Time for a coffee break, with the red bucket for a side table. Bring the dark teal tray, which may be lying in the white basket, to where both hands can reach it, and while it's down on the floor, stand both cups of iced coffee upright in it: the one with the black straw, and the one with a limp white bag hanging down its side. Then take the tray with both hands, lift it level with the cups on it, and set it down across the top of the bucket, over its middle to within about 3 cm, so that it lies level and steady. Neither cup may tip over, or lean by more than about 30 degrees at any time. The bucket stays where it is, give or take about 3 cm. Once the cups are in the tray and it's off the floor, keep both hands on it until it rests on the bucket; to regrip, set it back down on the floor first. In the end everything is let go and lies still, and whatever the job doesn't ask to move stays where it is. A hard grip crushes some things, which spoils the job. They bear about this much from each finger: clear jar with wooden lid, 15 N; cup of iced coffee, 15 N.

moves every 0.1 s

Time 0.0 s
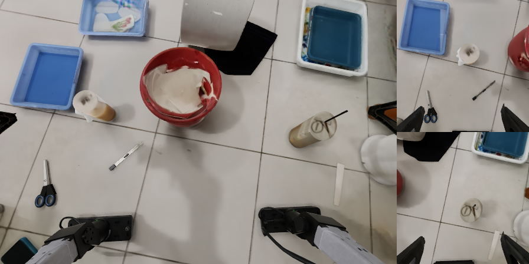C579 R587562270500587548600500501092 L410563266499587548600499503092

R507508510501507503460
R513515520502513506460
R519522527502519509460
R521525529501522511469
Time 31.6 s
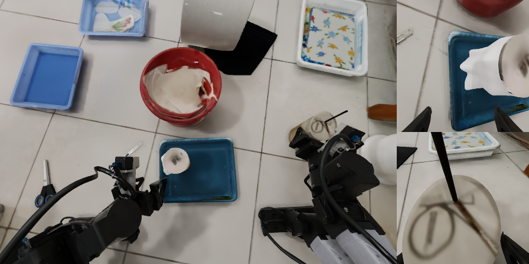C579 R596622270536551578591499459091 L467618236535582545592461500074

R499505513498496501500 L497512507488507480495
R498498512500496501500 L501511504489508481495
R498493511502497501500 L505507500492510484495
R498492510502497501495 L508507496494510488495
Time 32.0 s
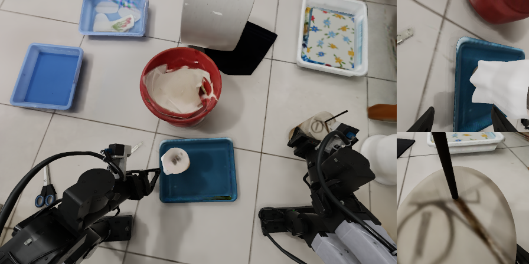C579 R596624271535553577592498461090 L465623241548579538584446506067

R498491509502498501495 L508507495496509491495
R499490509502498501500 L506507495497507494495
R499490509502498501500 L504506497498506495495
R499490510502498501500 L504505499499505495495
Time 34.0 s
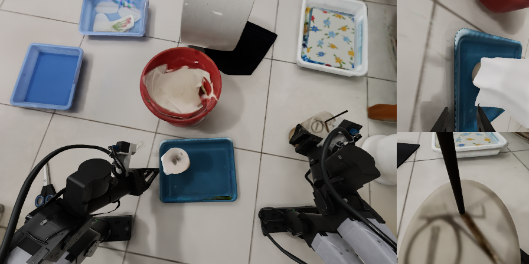C579 R596622274532552579593499462087 L466628241558576531579438503032

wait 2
R500499500501500500495
R500499500501500500495
R500500500500500500495
R500500500500500500495
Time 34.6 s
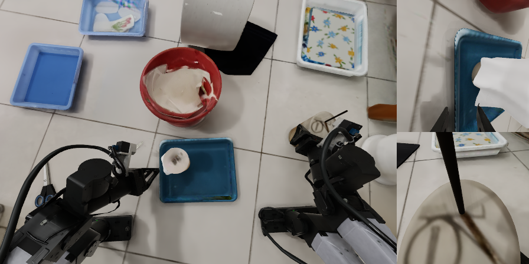C579 R596622274532552579593499462080 L466628241558576531579438503032

R500500500501500500495
R500500500501500500495
R500500500500500500495
R500500500500500500495
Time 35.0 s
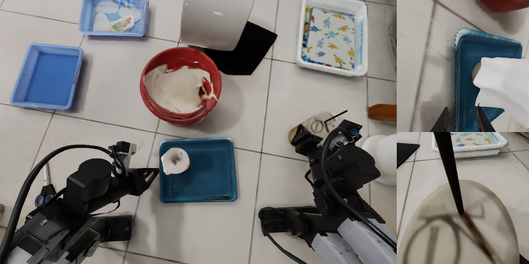C579 R596622274532552579593499462075 L466628241558576531579438503032

R500500500500500500495
hold
hold
R500500500500500500508
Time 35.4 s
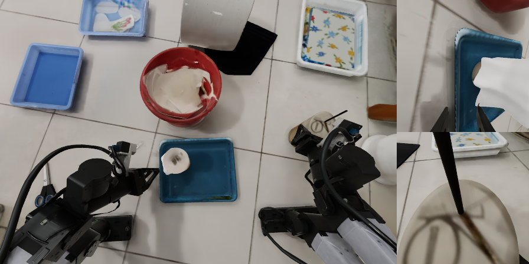C579 R596622274532552579593499463074 L466628241558576531579438503032

hold
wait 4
R500498500
R500496500
R500489500
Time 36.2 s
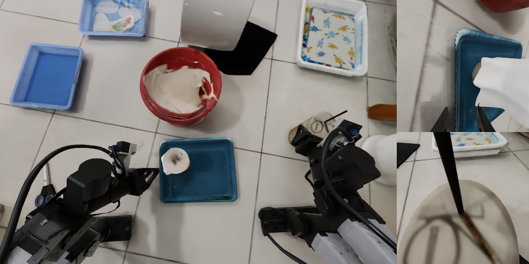C579 R596622273532553579593499463074 L466628241558576531579438503032

R500482501
R500471503
R501461506504500499500
R501463509506500499500
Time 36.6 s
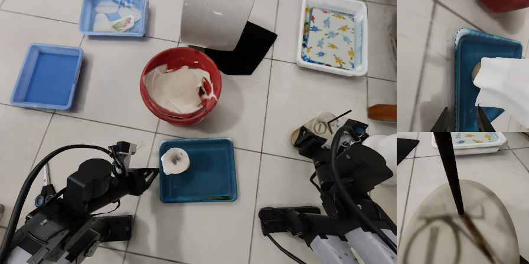C579 R595617272532556577593498463074 L466628241558576531579438503032

R501472509507500499500
R501485505504500499500
R501490503
R501490504
R501490504
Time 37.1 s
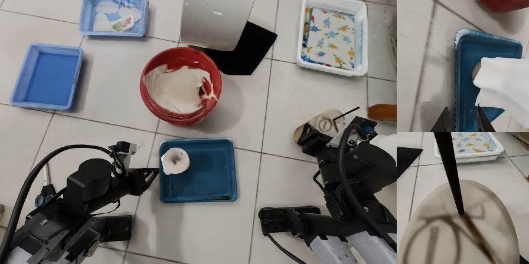C579 R595614273532553578593499463074 L466628241558576531579438503032

R501490503
R501492503
R501495502
hold
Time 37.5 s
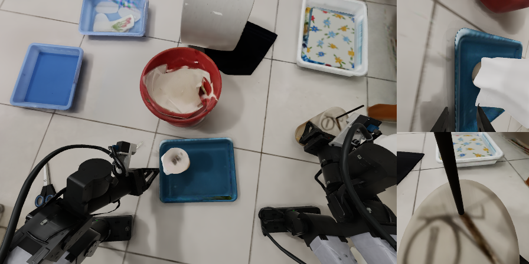C579 R595612274532552579593499463074 L466628241558576531579438503032

hold
hold
R489497495500497500500
R477494490500494500500
R466490486501491500500
